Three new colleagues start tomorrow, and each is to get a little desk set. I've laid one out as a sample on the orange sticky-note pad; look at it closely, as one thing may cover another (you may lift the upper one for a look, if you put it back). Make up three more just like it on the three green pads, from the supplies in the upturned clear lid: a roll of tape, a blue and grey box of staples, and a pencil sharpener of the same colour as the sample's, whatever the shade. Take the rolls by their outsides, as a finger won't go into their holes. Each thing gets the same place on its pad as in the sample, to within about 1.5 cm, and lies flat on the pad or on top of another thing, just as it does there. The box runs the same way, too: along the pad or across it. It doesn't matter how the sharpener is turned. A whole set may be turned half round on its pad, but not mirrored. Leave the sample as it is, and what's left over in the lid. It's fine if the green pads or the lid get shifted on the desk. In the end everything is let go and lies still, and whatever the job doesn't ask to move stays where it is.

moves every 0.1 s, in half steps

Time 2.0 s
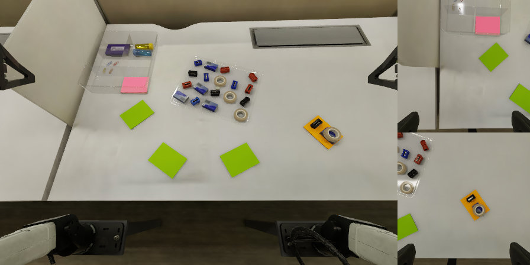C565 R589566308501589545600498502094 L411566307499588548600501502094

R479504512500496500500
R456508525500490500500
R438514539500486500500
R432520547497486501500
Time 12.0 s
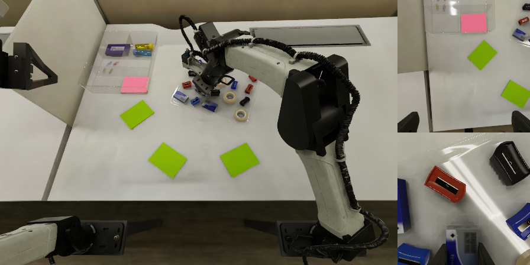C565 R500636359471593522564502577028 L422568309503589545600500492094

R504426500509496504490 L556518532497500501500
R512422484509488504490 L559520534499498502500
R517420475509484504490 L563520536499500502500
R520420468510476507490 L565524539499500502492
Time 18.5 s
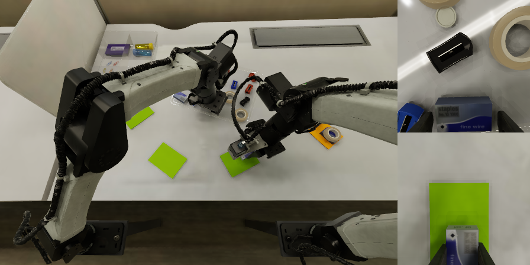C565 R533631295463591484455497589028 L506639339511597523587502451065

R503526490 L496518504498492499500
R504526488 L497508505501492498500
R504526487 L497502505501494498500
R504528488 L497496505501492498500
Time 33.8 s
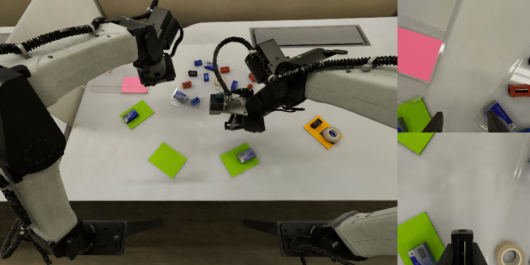C565 R521619312455589501502500600018 L464620354484589542595503530045

R499506417 L583480570522530500500
R492500440 L572482553519526498500
R490502444 L574484554519526498500
R494512439 L579484557521528497500
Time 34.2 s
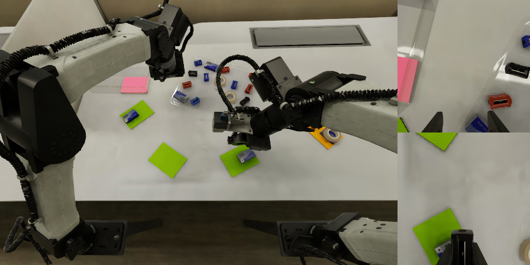C565 R523620299455589501502500600018 L472621363488586550598503517045

R501520418 L591486569524532496500
R495510442 L579488552520528496500
R489522472 L580494551519530494500
R486536493 L581496549520530492500
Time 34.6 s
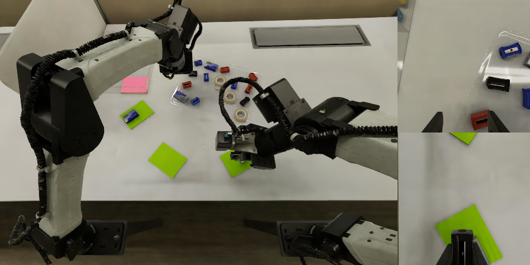C565 R524621290455589501502499600018 L479623370492583555600505507045

R488550492 L587498554521530490500
R487546494 L585498549519530489500
R485530499 L574502535516524490500
R484520501 L561500521514518489500
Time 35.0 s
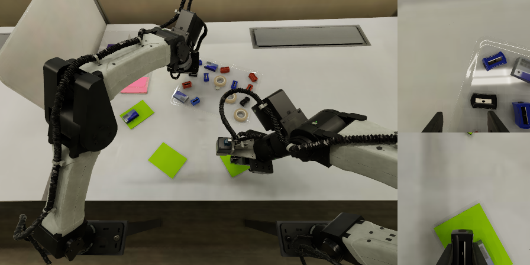C565 R525627288455589502503499600018 L484628376498581559600505497045

R485514499 L550500516512514488500
R488514496496496500490 L546502511511512487500
R489516495496496500490 L542514505507512490500
R492514494496496500490 L538520501504512491500
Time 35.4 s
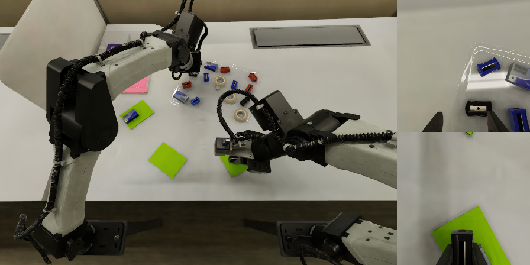C565 R524628289454589502502499600018 L486629378500578562600504495045

R493506496 L538520501504510491500
R495502497 L538522501504510491500
R497500496 L538516501504510491500
R498500495 L536512500504510491500
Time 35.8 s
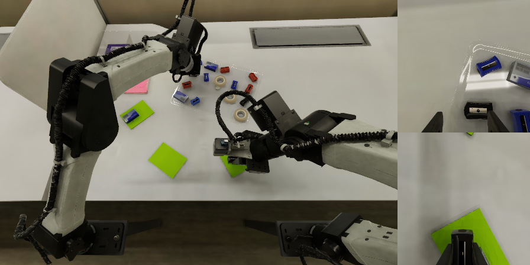C565 R523629289454589502502499600018 L487631378501578563600504494045

R497500496 L536508500503508490500
R497500496 L536506500503508490500
R499500497 L534504499503508490500
R499498497 L534502499503508490500
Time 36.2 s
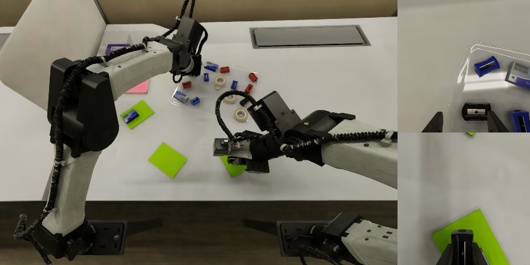C565 R523629289454589501501499600018 L488631379503578563600502493045

L530502499504506493500
L523504498502504496500
L513506497
L503504499
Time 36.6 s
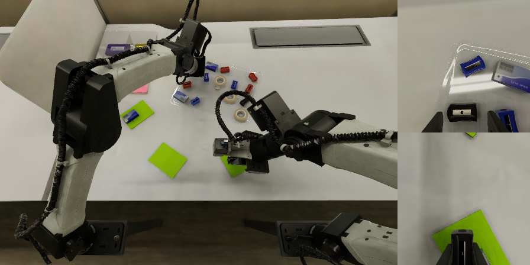C565 R523629288454589501501500600018 L492632378506577564599500490045

L497498501
L495496502
L495496502
L495496502
L495496502
L495496502
L495496502
L495498502
L495498502
L497498501
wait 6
R498506499 L495492502500494500500
R496512498499500497490 L492486503500486500500
R498518499 L493498501500486500500
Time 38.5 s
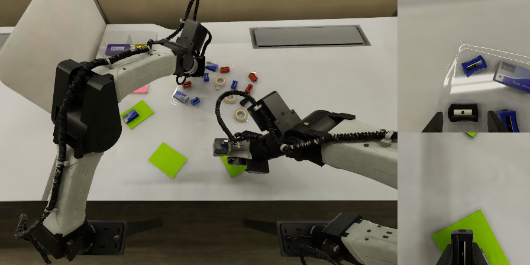C565 R523629288454589501501500600018 L491632378505577564600500492045

R499522497 L494510499500490500500
R500522500 L495520497497494501500
R499526502 L497526496
R497528501 L497532496
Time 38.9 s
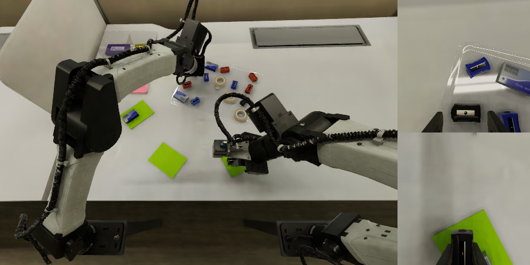C565 R523631288455589499501501600018 L490632378504577564600500494045

R497524501 L497532496
R496524503 L499534497
R496524504 L500534500
R498524504 L500530500
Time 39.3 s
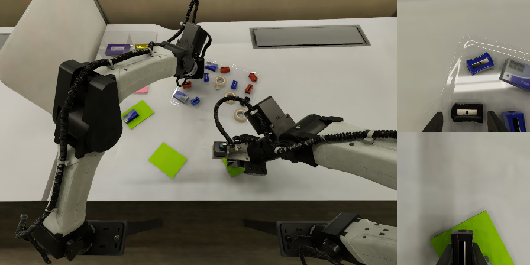C565 R523634288455589499501501600018 L490634378503577563600501494045

R498522504 L502530501
R497520505 L501528503
R496518504 L501524503
R498516504 L502522501
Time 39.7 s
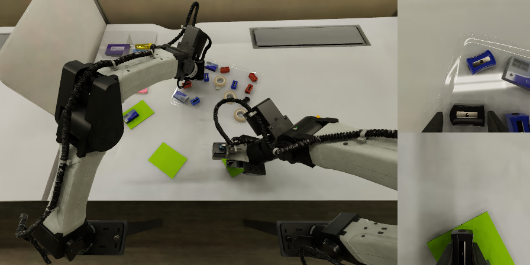C565 R523635288455589499501501600018 L490636378503577563600501494045

R499512502 L502516501
R499510502 L502516501
R499510502 L500516500
R499510502 L500516500
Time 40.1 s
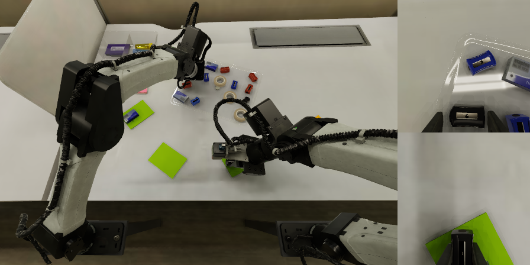C565 R522636288454589500501501600018 L490637378503577564600501495045

R500510500 L500514500
R500506500 L501512498
L501506498
hold
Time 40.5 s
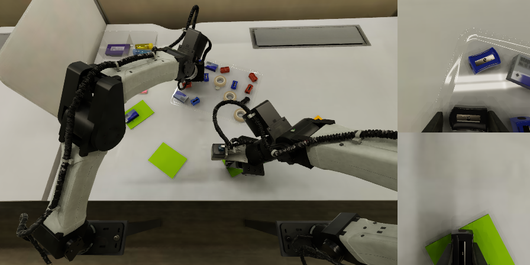C565 R522636288454589499501501600018 L490639378502578563600501496045

R503502504
hold
hold
hold
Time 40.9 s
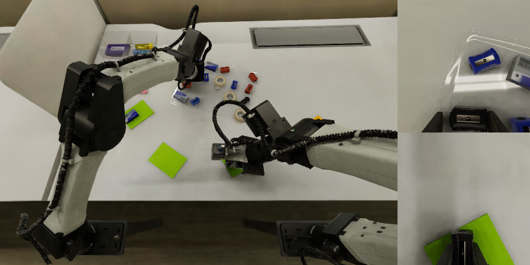C565 R522637288455589500501501600018 L490638378502577563600501496045

hold
R500500500500500500516 L503498499500500500479
R500500500500500500516 L503498499500500500479
R500500500500500500512 L503498499500500500489
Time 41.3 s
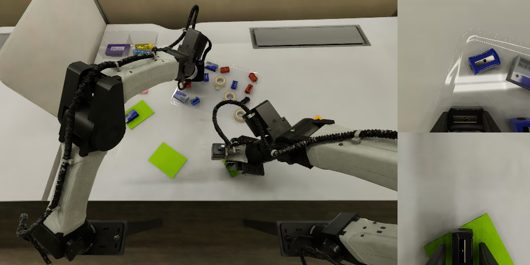C565 R522637288455589500501500600033 L490638378502577563600501496034

L501500498500500500491
L501500498500500500491
L500500500500500500491
R500482500 L500482500
R500466500 L500466500
R500450500 L500448500
R498434504 L500432500
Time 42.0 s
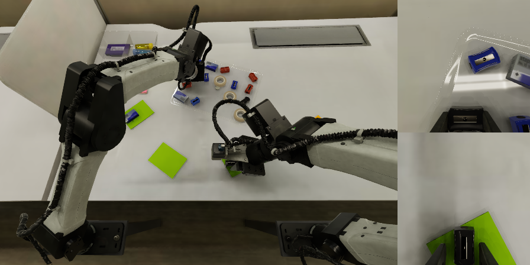C565 R523636288456590499501502600033 L490638378502578563600501496034

R504420529503506495500 L483404485503504499490
R513418551502512487500 L466384470503508499490
R521436566499518479512 L446384451503514499490
R532462567495522473512 L436380448506518496490
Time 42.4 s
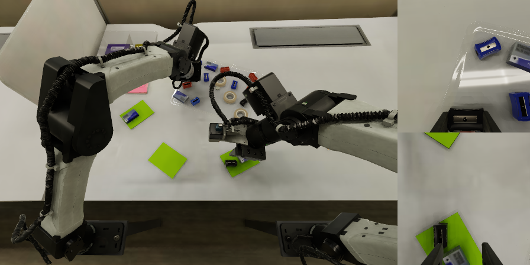C565 R521623298458591506506496600041 L486631371501580560600503494034

R541488558489522468506 L433396451509520495490
R541494556487522467516 L433416460510520494490
R541490562491522469516 L436430462512522495490
R540488564493522470508 L442434460512524493490
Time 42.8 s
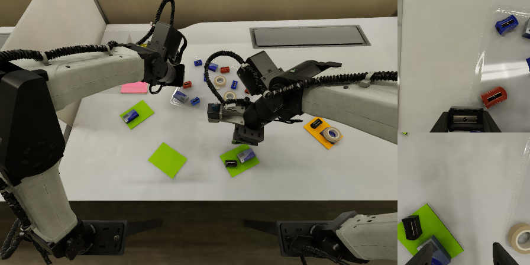C565 R525622309472596506516498599060 L473627361504581558599504488034

R540492564490522471500 L444434459512526493490
R541494562488524470500 L445432462515526492490
R541496562488524470500 L445434462516526490490
R542498559488524470500 L444444459515526492490
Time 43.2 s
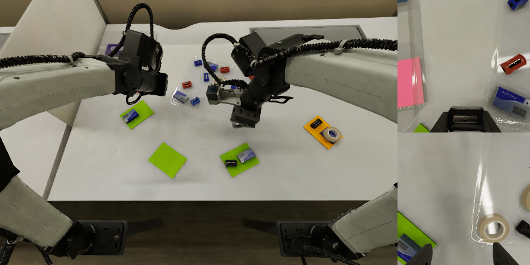C565 R528623322484599506527498596060 L462625351508581557598503481034

R543500557486524469500 L446450460515526492490
R544502555486522469500 L449454459515528492490
R539520533486518475500 L452466458514528494490
R534530508487512480500 L458472464514528494490
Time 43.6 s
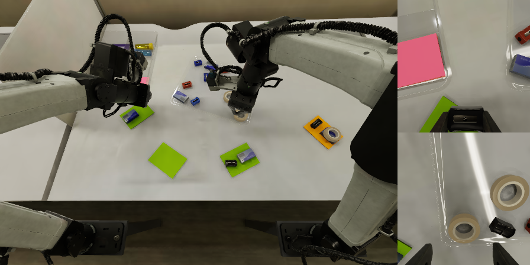C565 R530625332495600504536498593060 L451626342513582556597502474034

R529536490489508486500 L468476471516526495490
R521530490492504489500 L477476480517524493490
R518524491493504492500 L492466494517520493490
R516520495495502493500 L502468505517518493490
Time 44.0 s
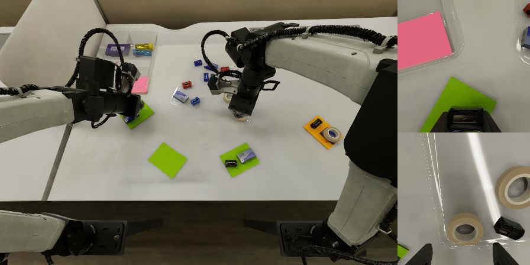C565 R532628332498600502537499593060 L445629337517582555595502468034

R513514495496502494500 L507472512517514493490
R513510495496502494500 L506482510514512494490
R513510495496502496500 L505486509512510493490
R512508495496502496500 L504488511512510495490
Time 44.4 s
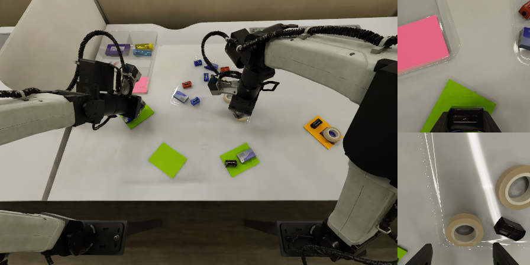C565 R532629332499600502538499593060 L446630337519580557594502466034

R512508495496502496500 L502492510512510495490
R512506495 L503496508509508495490
R509504495 L502502505507508495490
R505502494 L501498507506508496490
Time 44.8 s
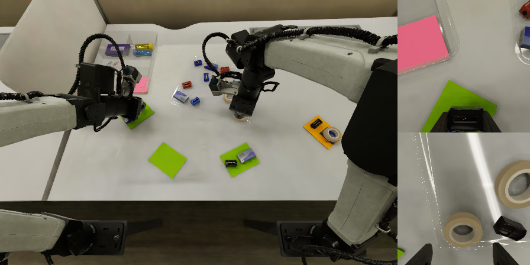C565 R533630332500600501538499592060 L446631338519579558594502466034

R504500493 L501492507506508496490
R502500492 L503488508506508496490
R501500494 L503486508507508495490
R500500496 L502488505504508496490
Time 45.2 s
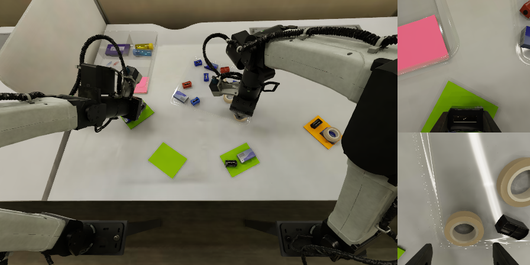C565 R534630332500600500539499592060 L446632338519579559594503466034

L502488505504508496490
L503490504504506496490
L503490504504506497490
L504492502
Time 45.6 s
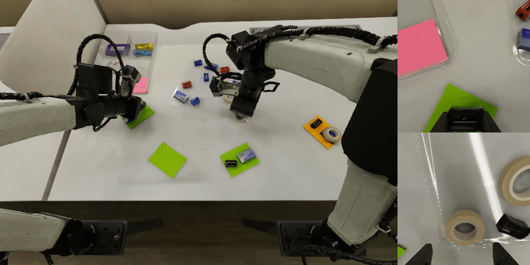C565 R534630331501600500539500592060 L446631338522578559593501463034

L502494501
L500494500
L499494502
L499494502
L499494502
L499494502
L499494502
L499494502
L499494502
L499494502
L499494502
L499494502
L499496502
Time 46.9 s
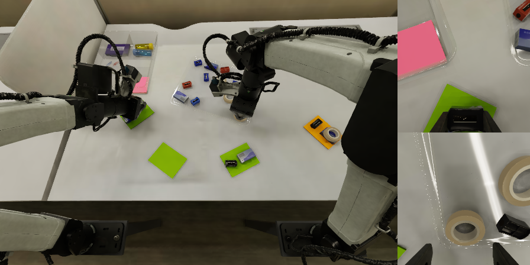C565 R534630331501600500539500592060 L446631338523577559592501462034

hold
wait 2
R504504502500500500496 L506504501
R505510503500500500495 L513508500500502500490
R505518503 L512514499
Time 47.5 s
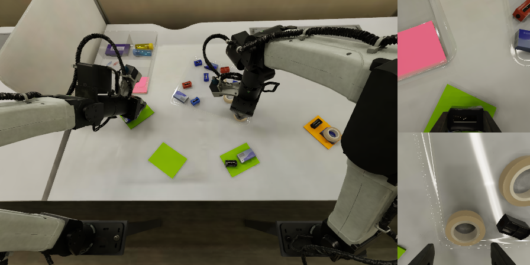C565 R534630331501600499539500592056 L446631338523577559592501462034

R505524503 L508522502
R505528503 L509528500
R502528505 L508536497
R500520509 L506540492
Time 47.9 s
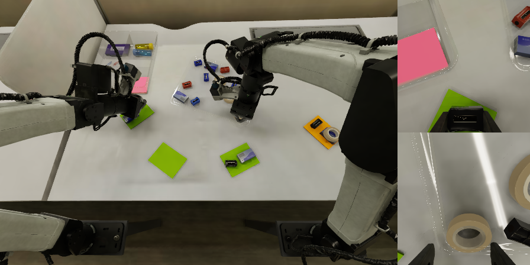C565 R534634330502600498539502592056 L447630340524575562592502462034

R499518511505498503500 L507548490495502502490
R501520512505500503500 L505552489492502503490
R500518509 L505552489492502503490
R499518511 L502548492492500503490
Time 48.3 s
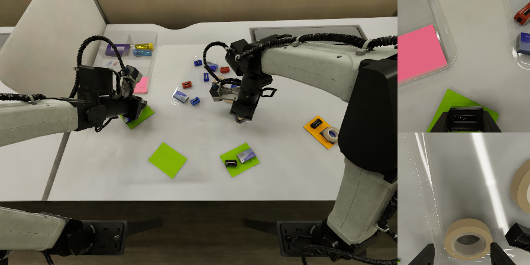C565 R534635330501600499539501592056 L447632340524575562592502462034

R500520509 L498548495493498501490
R502520510 L498544495493498501490
R501518507 L497542492493500501490
R501518507 L501540489492500503490
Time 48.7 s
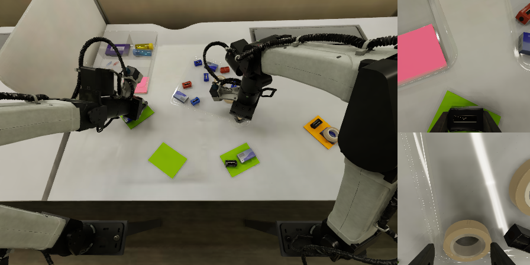C565 R534635331501600499539500592056 L447633340524575562592502462034

R501518507 L501538489492500503490
R503518508 L502538487492500503490
R503518504 L500538487492500503490
R503518504 L499534488493500501490
